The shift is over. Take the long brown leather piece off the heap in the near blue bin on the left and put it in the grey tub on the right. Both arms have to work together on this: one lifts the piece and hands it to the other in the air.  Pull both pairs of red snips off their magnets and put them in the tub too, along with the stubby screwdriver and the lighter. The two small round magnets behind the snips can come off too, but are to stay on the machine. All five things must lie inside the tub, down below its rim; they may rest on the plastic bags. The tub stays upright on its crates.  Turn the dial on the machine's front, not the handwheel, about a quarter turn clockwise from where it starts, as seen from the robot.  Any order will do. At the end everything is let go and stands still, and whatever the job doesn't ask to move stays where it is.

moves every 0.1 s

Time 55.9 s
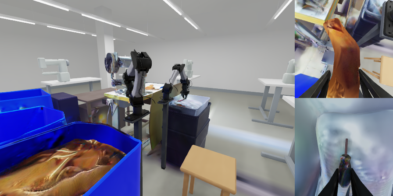C515 R622609658515596522580501440027 L477573531522580556595494470066

L518488535511509501490
L516484538513509501490
L516480541514509502490
L520479543514511501490
L517478540514510501490
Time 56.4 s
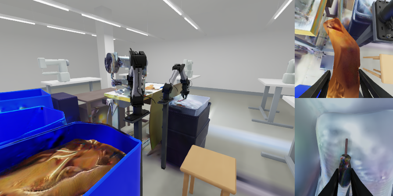C515 R622609658515596522580501440027 L486575539530578554590495457066

L512478534513507501490
L511479530512506500490
L511479527512506500490
L509480525511505500490
L509480523511505499490
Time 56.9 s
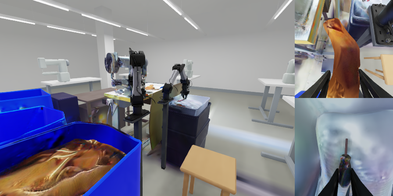C515 R622609658515596522580501440027 L490575544533577555587497451066

L509480523510505499490
L509480522510505499490
L510479522510505499490
L509479520510505499490
L507480518510504499490
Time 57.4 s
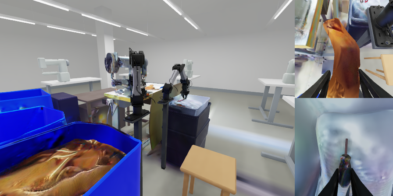C515 R622609658515596522580501440027 L492575547535576555586497449066

L505480516510503499490
L504480515510503499490
L504481514509503499490
L504481514509503499490
L505482513508503499490
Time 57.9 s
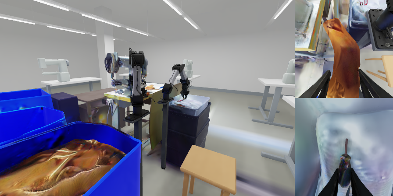C515 R622609658515596522580501440027 L492573549535574557585499448066

L504486509506503499490
L503491505504502499490
L501495501
L500497500
L499498500
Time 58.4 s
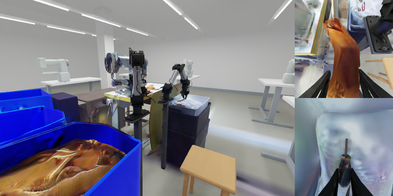C515 R622609658515596522580501440027 L493571551538571559584500446066

L499498500
hold
hold
hold
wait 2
R500499500500500499520
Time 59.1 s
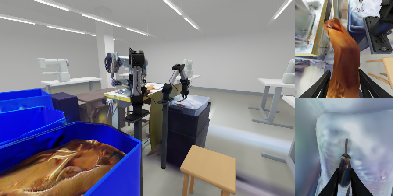C515 R622609658515596522580501440028 L493570551538571560584500446066

R500499500500500499520
R500499500500500500518
hold
hold
hold
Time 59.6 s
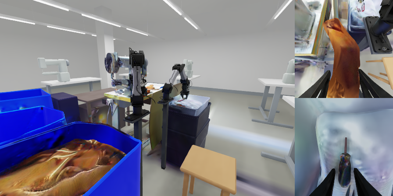C515 R622609657515596522580501440046 L493570551538571560584500446066

R500484501
R500468501
R492448495501498499500
R485431491502497498500
R476438485503495498500
R465458477500493499500
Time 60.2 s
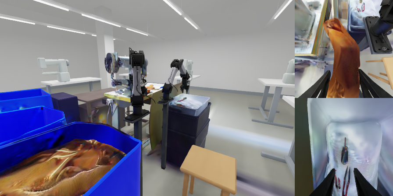C515 R620588655518595526581501441046 L493570551538571560584500446066

R458482471497492502500
R463498478496492503500
R464495481497491502500
R465487483499491500500
R461481480500490500500
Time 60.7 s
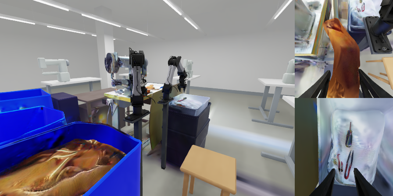C515 R607583645514596523584501446046 L493570551538571560584500446066

R468483485501491500500
R467485485500491500500
R463490482499491501500
R456489477497490502500
R465491482498492501500
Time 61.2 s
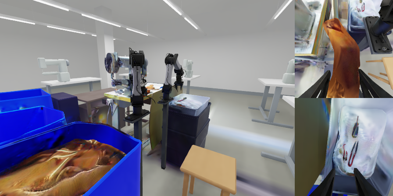C515 R595575638513596526588500452046 L493570551538571560584500446066

R466490483498492501500
R463493480497493502500
R456492476495492502500
R464494480496493502500
R465494480495495502500
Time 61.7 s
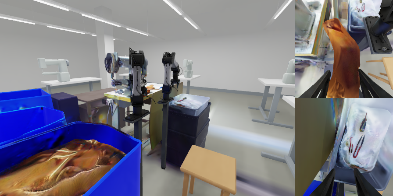C515 R583568633511596527592500461046 L493570551538571560584500446066

R463496477494496502500
R456496474493496502500
R465497477494497502500
R468498475493498501500
R467499474492499501500
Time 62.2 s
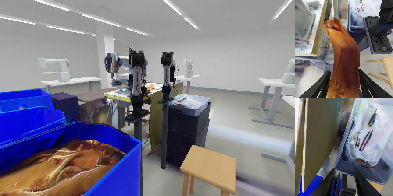C515 R569564628507596525594502467046 L493570551538571560584500446066

R460498472492498501500
R469498475493499501500
R471499474492500500500
R470499472491500500500
R463497471491498500500
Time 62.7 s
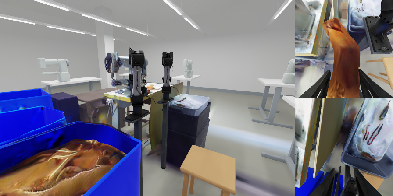C515 R555560622503598521596503473046 L493570551538571560584500446066

R473498474493500499500
R474498474493501499500
R473497473492501498500
R467496470492500498500
R476496475494501498500
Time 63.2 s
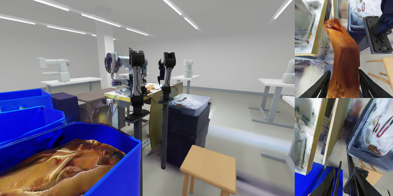C515 R540558613500599515598503479046 L493570551538571560584500446065

R479494476495502497508
R477493475495502497508
R470492472495500496500
R479492479497502497500
R481492478497503496511
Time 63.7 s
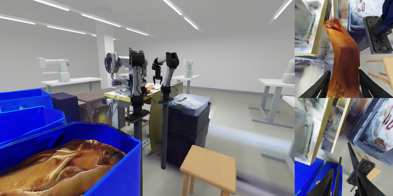C515 R528556604500600509599502484056 L493570551538571560584500446065

R480493475497503496511
R473493470497501496505
R481495477497503496500
R483496477497504495511
R481497475497504494511
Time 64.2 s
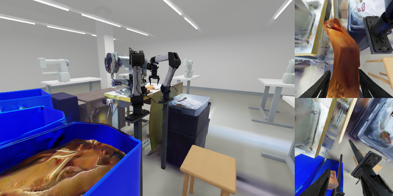C515 R517554595500600506599501487072 L493570551538571560584500446065

R475498469496501494506
R483500476496503493500
R484502476496504493514
R482503473496504493514
R476504467495501494507
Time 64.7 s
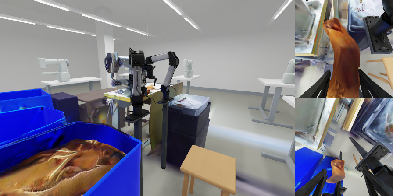C515 R506554584503600503600497491088 L493570551538571560584500446065

R484503476496503495500
R491512480497504495500
R496519483498504495500
R496524482498502495500
R498527484498502495500
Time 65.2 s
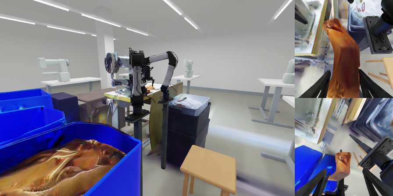C515 R502557576504600500599496491088 L493570551538571560584500446065

R500525488498502496500
R500522491499502497500
R501520493499502497500
R502519493499501497500
R503518493499501496500
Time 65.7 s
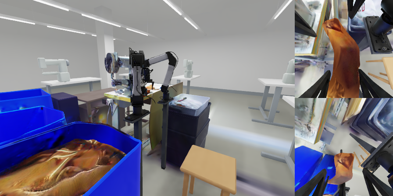C515 R501562574504600500599496489088 L493570551538571560584500446065

R503518493499500496500
R503517493499500496500
R504515494499500496500
R504513495499500496500
R504511496499500496500
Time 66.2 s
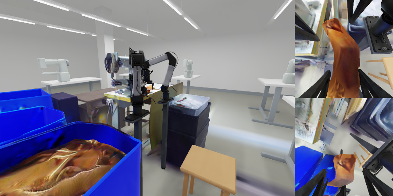C515 R501565573504600500599496489088 L493570551538571560584500446065

R505510496499500495500
R506510496499500495500
R506510496499500495500
R505508497499500496500
R503505498
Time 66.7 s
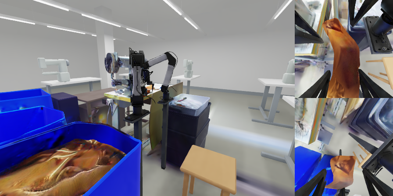C515 R502567572507600499599493488088 L493570551538571560584500446065

R501502499
hold
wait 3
R500503500
R499506500
R499508501
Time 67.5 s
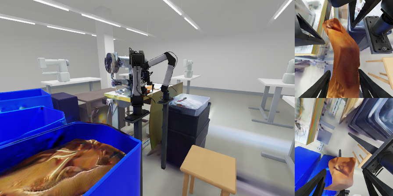C515 R502568572508600499599492488088 L493570551538571560584500446065

R497508501
R497506501
R497503501
R498501501
R499500501500499500460
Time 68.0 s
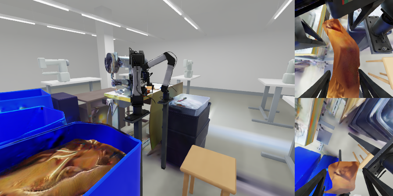C515 R502570572508600499599492488079 L493570551538571560584500446065

R499500501500499500460
R499500501500499500460
R500499501500499500460
R501499501501499500460
R501499501501500500460
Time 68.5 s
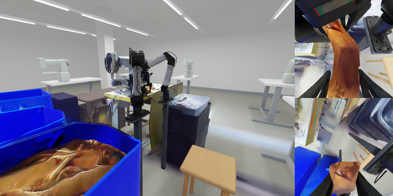C515 R501570572507600498599492488047 L493570551538571560584500446065

R501499501501500500460
hold
hold
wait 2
L500500500500500500528
L500500500500500500528
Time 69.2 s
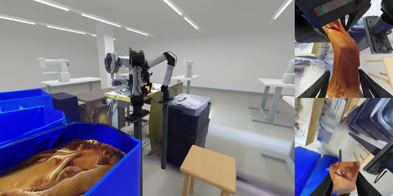C515 R501570572507600499599492488047 L493570551538571560584501446079

L500500500500500500524
hold
hold
hold
L496487495
L493473490
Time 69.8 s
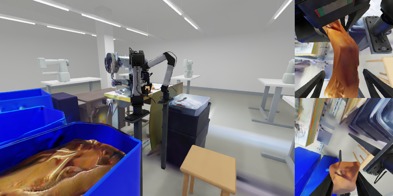C515 R501570573508600499599492488047 L493569551537571560584501446091

R510497510499501501490 L491462483504496498500
R519495521499502501490 L491459476507492497500
R520495521 L496475476504493496500
R524495523499501501490 L500493477501492494500
R527495525 L500508479499491492500
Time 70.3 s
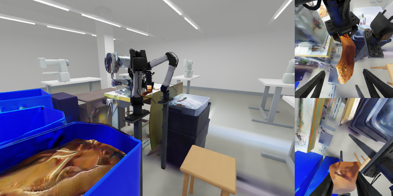C515 R507569580505600499598495483047 L489551547532561572588508454091

R532494530499500500490 L498511479500489492500
R525495523 L496504486502490494500
R525496522499497500490 L494497491506489495500
R527496524499497501490 L493497493507488495500
R532495530499499502490 L492498491508486495500
